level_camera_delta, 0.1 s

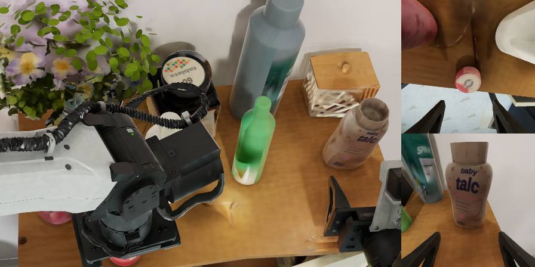R 283 715 361, -10 20 98, 100 1 10, 80. L -36 700 257, -2 100 7, 95 -1 31, 66. Camera 759, 7 85 52, 100 -8 0

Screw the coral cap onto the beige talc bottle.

R501499502500501500501 L500500500500500500501
